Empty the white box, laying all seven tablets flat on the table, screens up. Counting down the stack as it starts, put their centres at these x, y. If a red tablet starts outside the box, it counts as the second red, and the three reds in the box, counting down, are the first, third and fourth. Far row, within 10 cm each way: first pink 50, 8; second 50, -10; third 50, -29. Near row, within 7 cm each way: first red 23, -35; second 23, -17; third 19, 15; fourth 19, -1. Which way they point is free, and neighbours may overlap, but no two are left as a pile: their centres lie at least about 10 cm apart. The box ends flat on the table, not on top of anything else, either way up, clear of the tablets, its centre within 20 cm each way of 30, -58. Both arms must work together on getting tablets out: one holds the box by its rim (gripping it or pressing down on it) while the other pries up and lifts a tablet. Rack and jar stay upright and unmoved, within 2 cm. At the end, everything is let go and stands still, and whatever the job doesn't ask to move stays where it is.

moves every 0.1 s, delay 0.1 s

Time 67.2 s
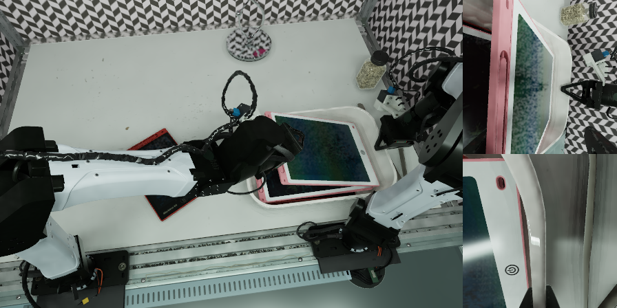C562 R592661340478598500597522513007 L532638330565554554555418516070

R495509483492500502494 L503476500501500491500
R495509483492500502494 L502481500501500492500
R495509483492500502494 L502483500501500493500
R495509483492500502494 L501483501501500494500
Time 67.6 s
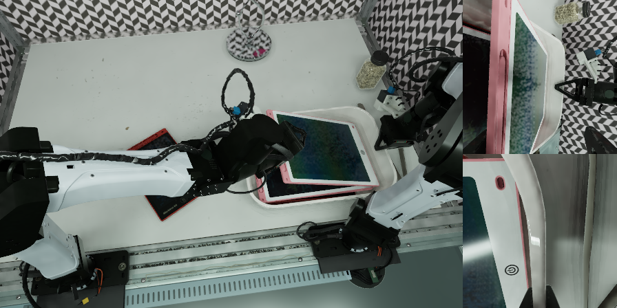C562 R592661340478598500597522513007 L532636329567552553553416515070

R495509483492500502494 L501483501501500494500
R495509483492500502494 L502492503501502492486
R495509483492500502494 L503502505500505490486
R495509483492500502494 L506510506500508488479
R495509483492500502494 L510514508501510486485
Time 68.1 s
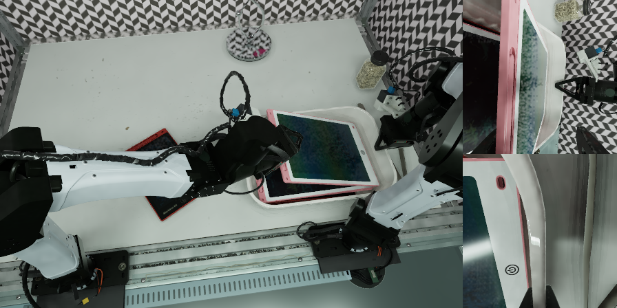C562 R592661340478598500597522513007 L531639329570550550550415515050

R495509483492500502494 L511508506503508488478
R495509483492500502494 L507502503504507490485
R495509483492500502494 L505491500505505490479
R495509483492500502494 L503488500505505490485
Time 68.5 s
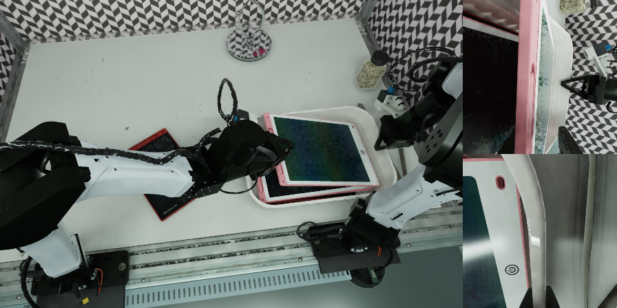C562 R592661340478598500597522513007 L532644331575546547546412513021

R495509483492500502494 L501491500505504492478
R495509483492500502494 L499493501505504493485
R495509483492500502494 L499495501504503495494
R495509483492500502494 L497499500502502497494
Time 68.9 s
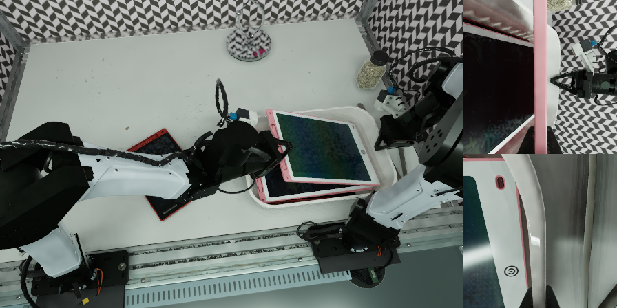C562 R592661340478598500597522513007 L532643331579539546540409508006

R495509483492500502494 L497479501503501495494
R495509483492500502494 L496460502504501493494
R495509483492500502494 L486442501505501492494
R495509483492500502494 L478426501505501490494
